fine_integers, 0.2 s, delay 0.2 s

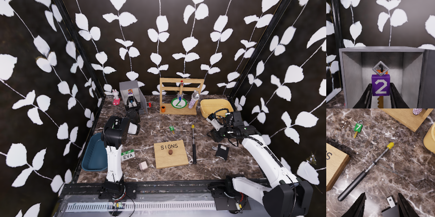R 269 -227 171, 46 33 -82, 57 -82 0, 47. L 536 278 209, 93 27 27, 28 -96 0, 28. Camera -131 74 873, 64 -2 -77, -1 -100 1
26924,-22745,17110,-27083,-8533,-8426,4662,53567,27810,20915,-17604,-2501,-23170,2766

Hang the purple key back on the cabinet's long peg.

26934,-22744,17129,-27077,-8532,-8434,4774,54127,27820,20169,-17905,-2273,-22960,1562
